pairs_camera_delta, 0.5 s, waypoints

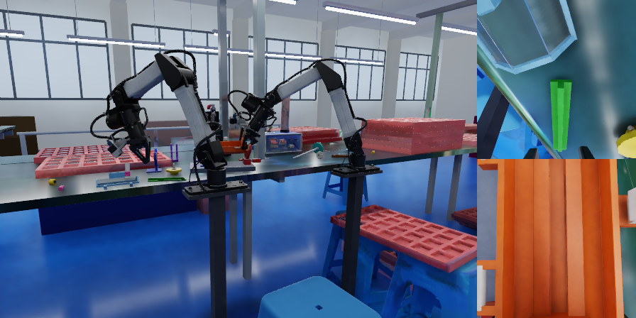R 18 -66 1354, -53 80 29, -15 -42 90, 68. L -344 4 1112, 28 95 17, -12 -14 98, 25. Camera 288, 0 -98 -18

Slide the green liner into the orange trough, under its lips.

R: position x=+1 y=+0 z=+0 rotation rx=+0.2 ry=-0.6 rz=+0.4 grip=-40 | L: position x=+3 y=+44 z=+12 rotation rx=+0.9 ry=-0.3 rz=+1.3 grip=+1
